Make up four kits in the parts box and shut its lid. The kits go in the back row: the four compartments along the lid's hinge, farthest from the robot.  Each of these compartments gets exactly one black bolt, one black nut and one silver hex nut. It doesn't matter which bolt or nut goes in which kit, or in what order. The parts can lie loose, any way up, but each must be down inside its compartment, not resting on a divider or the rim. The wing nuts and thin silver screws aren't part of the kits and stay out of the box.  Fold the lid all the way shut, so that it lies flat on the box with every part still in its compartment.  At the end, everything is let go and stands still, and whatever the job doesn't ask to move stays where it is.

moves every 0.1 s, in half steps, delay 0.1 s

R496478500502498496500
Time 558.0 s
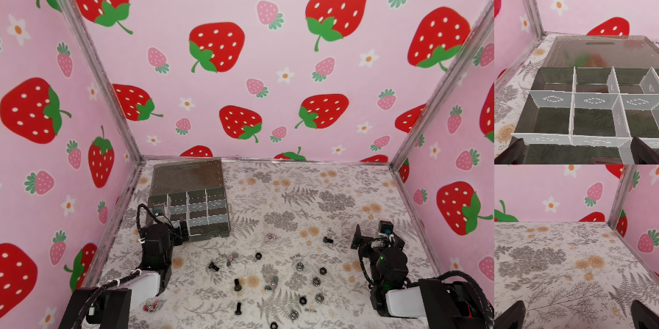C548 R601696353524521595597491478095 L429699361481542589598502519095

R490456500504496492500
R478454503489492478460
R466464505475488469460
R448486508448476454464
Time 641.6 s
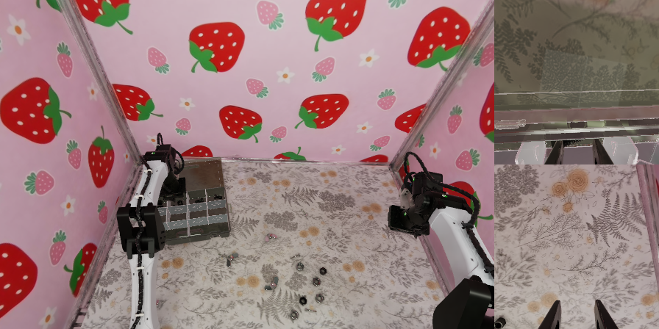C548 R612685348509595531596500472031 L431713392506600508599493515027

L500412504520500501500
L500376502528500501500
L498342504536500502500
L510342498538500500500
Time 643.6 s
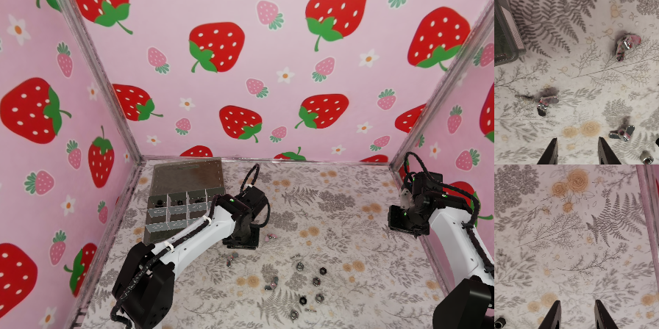C548 R612685348509595531596500472031 L498697336510599510599491487037

L636526404496512498500
L640516408498510494500
L644512410500508492500
L628520416498504496500
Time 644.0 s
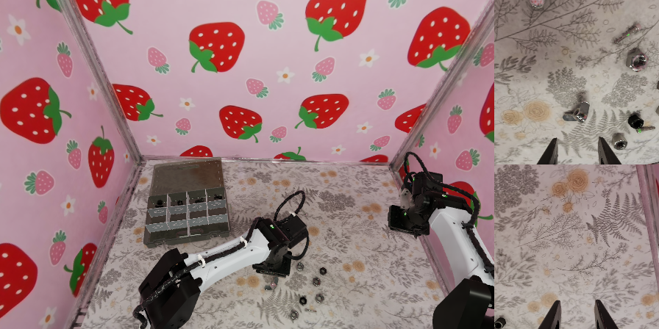C548 R612685348509595531596500472031 L519702319510599506597491477037

L615530423496502498500
L586538442494498502500
L560540457494496506500
L533532475494496506500
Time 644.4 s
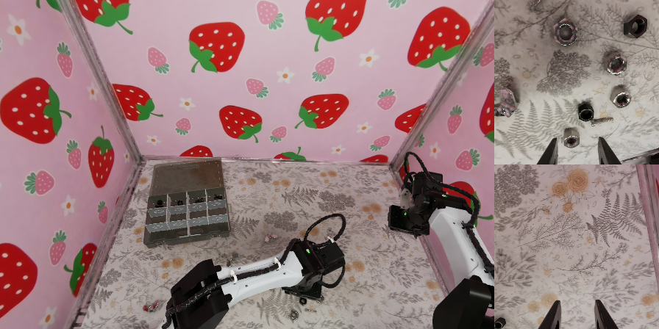C548 R612685348509595531596500472031 L537707306512599504596490473037

L517526487496496506500
L506514494
L506508496
L506504496
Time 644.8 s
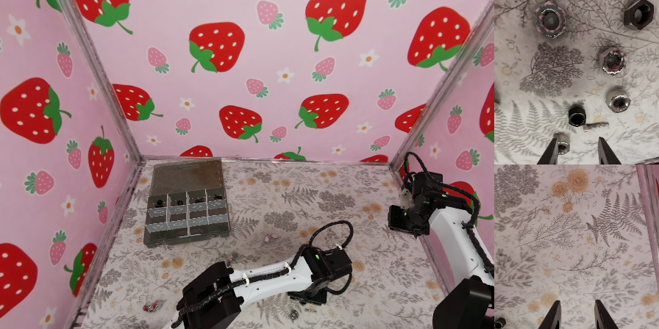C548 R612685348509595531596500472031 L539710305509600503596492475037

L508504498
L506504498
L506506496
L502504496
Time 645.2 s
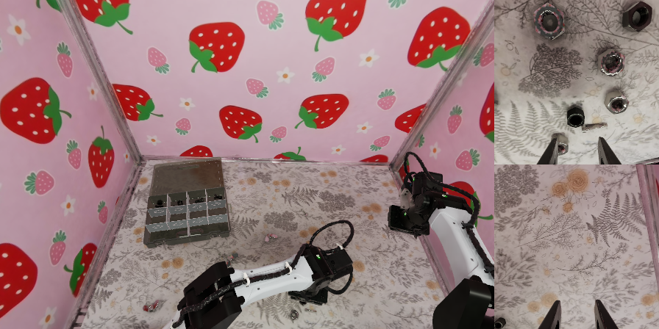C548 R612685348509595531596500472031 L540710305509600503597492475037

L502502496
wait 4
L500508498
L500514498498502502500
L498530496496502506500
L498544494496502508500
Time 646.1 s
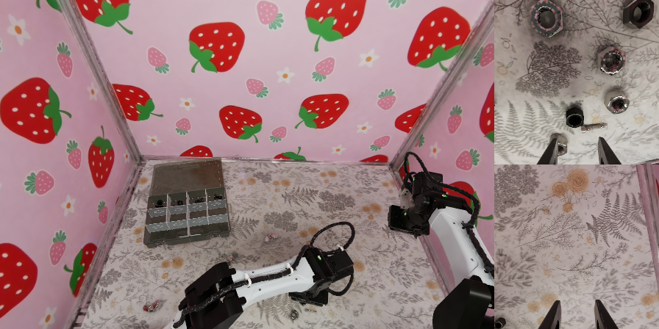C548 R612685348509595531596500472031 L540711304508600503597493475037

L498548494496502508500
L502546494496502508500
L504534498496502504500
L504526500
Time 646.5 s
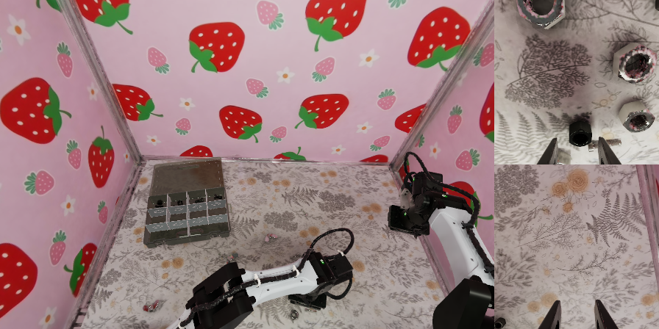C548 R612685348509595531596500472031 L539719303502600500597498475037

L504512500
L506502502
L504502502
hold
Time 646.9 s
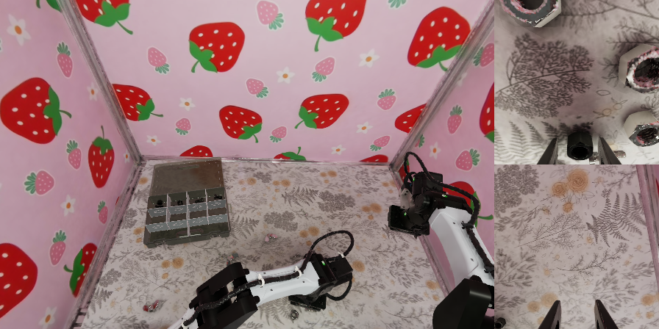C548 R612685348509595531596500472031 L539721303501600500597499475037

hold
L502502502500502500463
L500502502500500500463
L500502500500500500481
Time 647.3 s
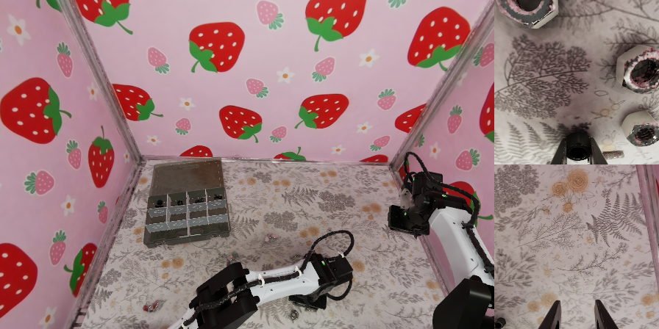C548 R612685348509595531596500472031 L540721303501600500597499475020

L500502500500500500481
L500502500500500500481
L506456504504500490490
L512410505507500480490
L506382510511500473490
L499360512513500467490
L471370529513498473490
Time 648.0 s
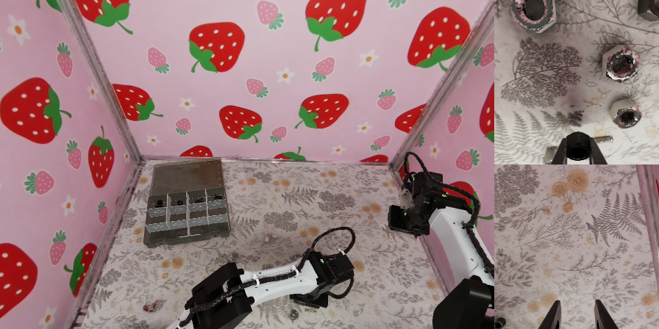C548 R612685348509595531596500472031 L541714303507600502596493474020

L446394548513496479490
L415432580512490491490
L394456601510486498490
L383466615512484499490
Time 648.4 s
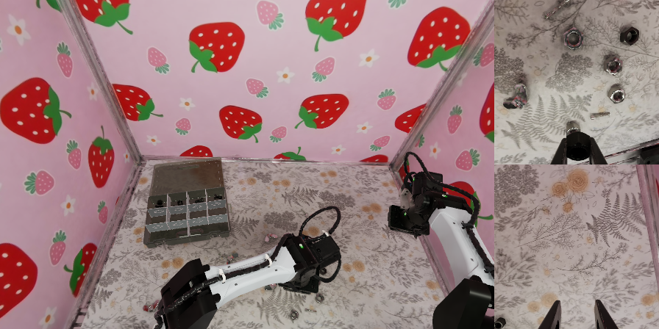C548 R612685348509595531596500472031 L532700311515599506597486478020

L377466622514484499490
L377462624518484499490
L379456623520486499490
L377482624514486505490
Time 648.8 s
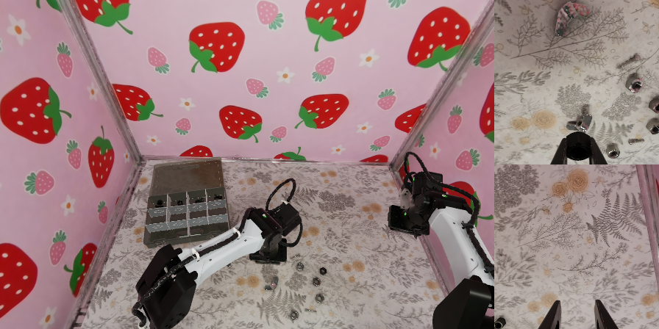C548 R612685348509595531596500472031 L512698330512599510599488490020

L375510622507486512490
L373508622507486512490
L377498624508486510490
L379480623512488507490
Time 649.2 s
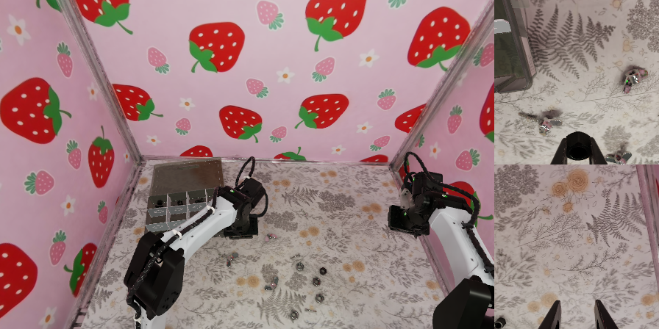C548 R612685348509595531596500472031 L491700350508599513600492502020

L379466623514490505490
L377466622514492505490
L375472620510492508490
L377478612508494508490
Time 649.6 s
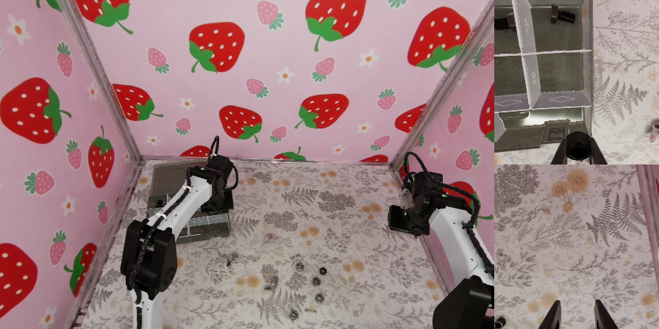C548 R612685348509595531596500472031 L472696371506598520599492512020

L383480607506496510490
L400492584502500508490
L417500568500502508490
L445526534492504508490
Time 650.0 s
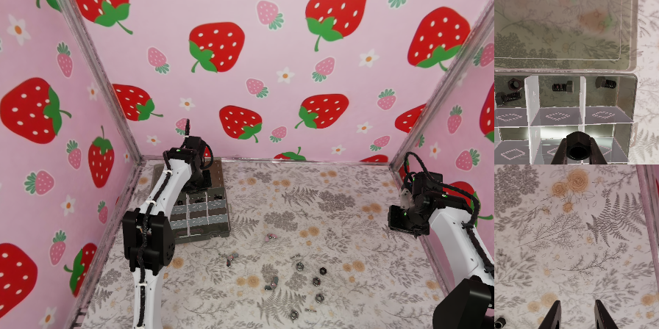C548 R612685348509595531596500472031 L453695391503597525598493517020

L467544517486504507490
L484566501482504507490
L492578496480504505490
L494574494482502505490
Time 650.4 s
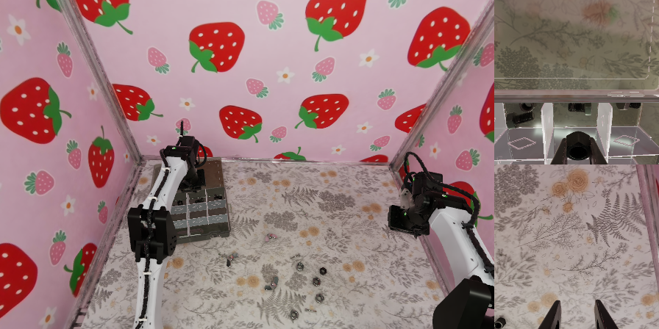C548 R612685348509595531596500472031 L448703395501598519599496516020

L496564498484502505490
L496540500490502502490
L496520502
L496502500
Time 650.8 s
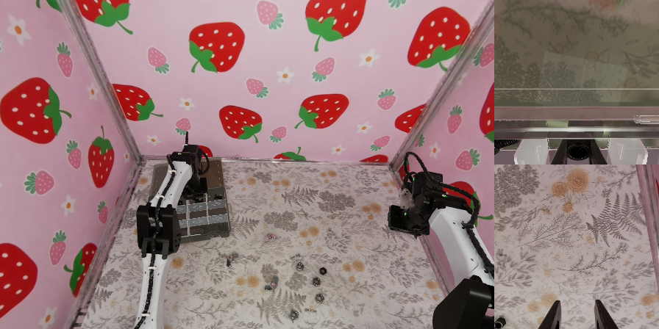C548 R612685348509595531596500472031 L448715394500600510599499516020

L496494502
L496494500
L496494500
L498494498
L498494500
L498494500
L496494500
L498494500
L498494502
L498496502
L498494502
L498494502
L498494502502498502514
L498496502502498502507
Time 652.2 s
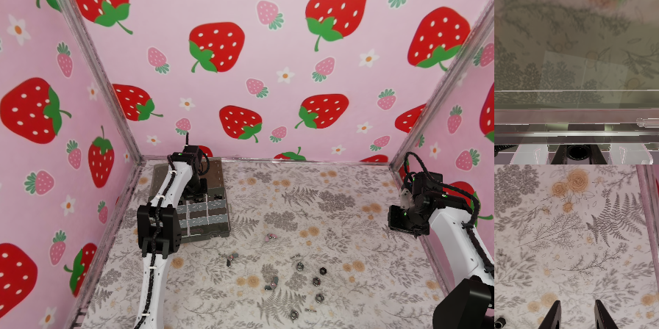C548 R612685348509595531596500472031 L448715394500600510599499515020

L498496502500498502506
L500496500
hold
L502506496
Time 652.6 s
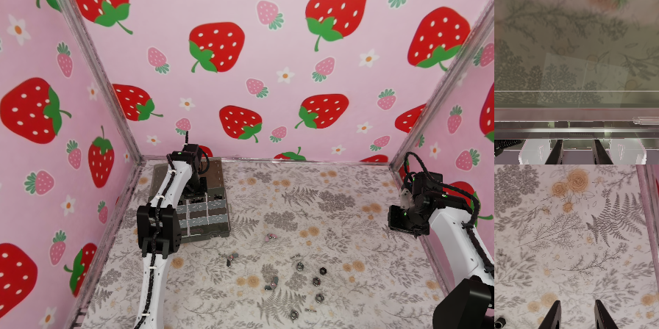C548 R612685348509595531596500472031 L448714395499599511599500515027

L500508494
L500456500510500498500
L500402506522500497500
L500364504530500495500
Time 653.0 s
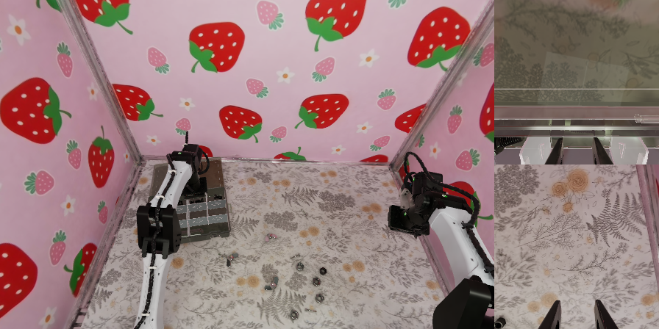C548 R612685348509595531596500472031 L447714394498599510599500515027

L502332508540500494500
L516342493536504494500
L529368483532508495500
L559420465520518495500
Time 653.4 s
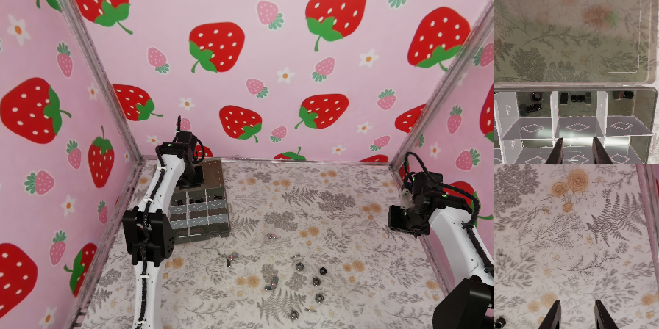C548 R612685348509595531596500472031 L447692393500597525599496515027

L590458452512530497500
L627484438508542498517
L649496429508552496517
L659496423512558495509
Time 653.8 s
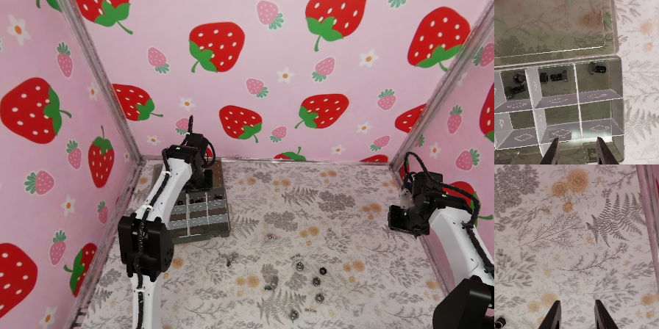C548 R612685348509595531596500472031 L460687383503597526600496501039

L661490423514560493500
L661486425516560491500
L663484425516562489500
L663516421510562492500
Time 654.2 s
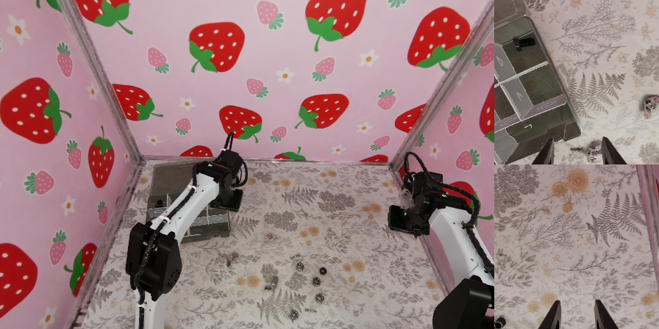C548 R612685348509595531596500472031 L485690368510597524596497471043

L662544417502562496500
L662540415504562494500
L662534415506562494500
L662528413508560492500
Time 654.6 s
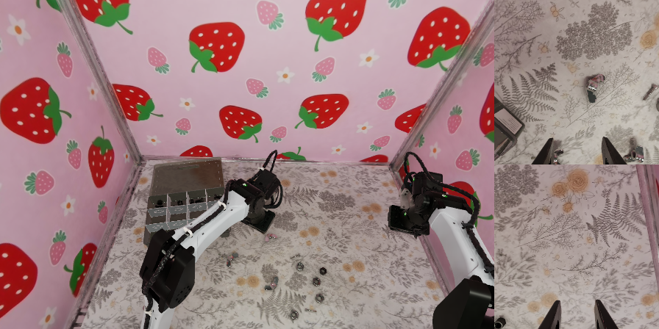C548 R612685348509595531596500472031 L510694353518596521581497442043

L664522413508558492500
L666514417509556488500
L669508419511556485500
L649520425509548488500
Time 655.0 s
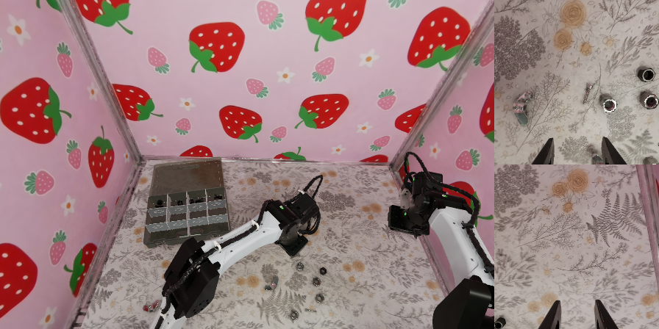C548 R612685348509595531596500472031 L535698337524596517561499420043

L633532434508542492500
L602554455502532498500
L579568473500524500500
L547580486496516504500
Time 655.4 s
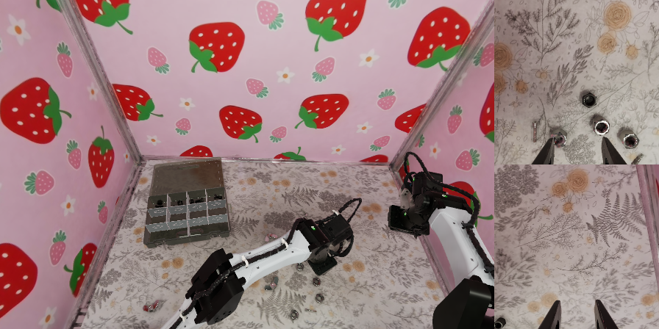C548 R612685348509595531596500472031 L554704327529594515543501410043

L530586495494510508500
L524572501494506504500
L522558501494506502500
L516538499496504500500
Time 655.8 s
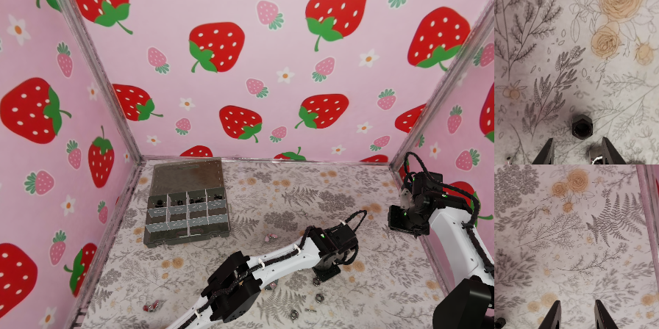C548 R612685348509595531596500472031 L558717326524596512540501408043

L518524497498506498500
L516512495498506496500
L514510495498504496500
L512508495
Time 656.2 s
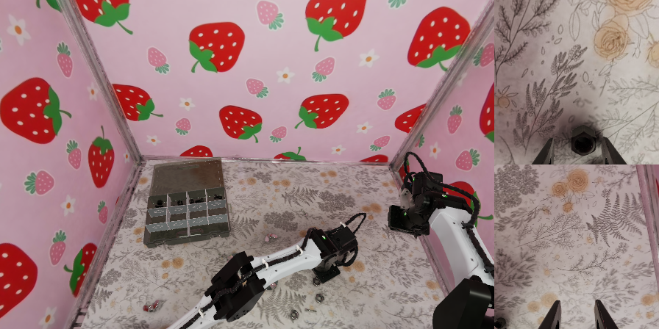C548 R612685348509595531596500472031 L558720327523597511540501408043

L512508495
L512508497
L512508497
L512508497
L510506498
L508500500
L506498500
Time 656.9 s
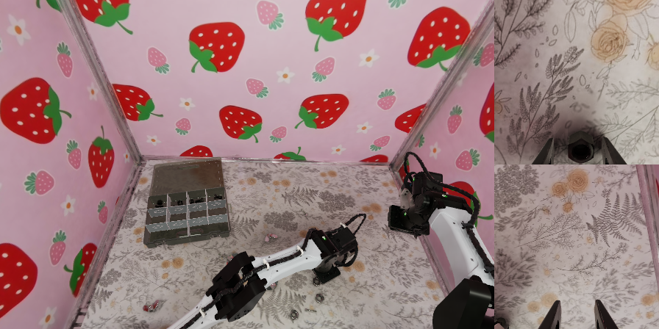C548 R612685348509595531596500472031 L559721326524597510539500408043

hold
hold
hold
hold
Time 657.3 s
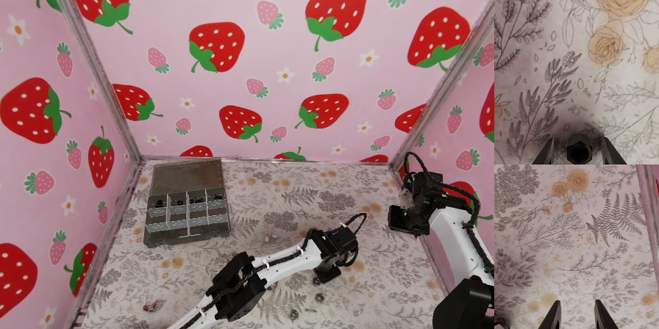C548 R612685348509595531596500472031 L560721326525596510539499408043

L498500500500500502460
L498500500500500502460
L498500500500500502478
L494502498500500502481
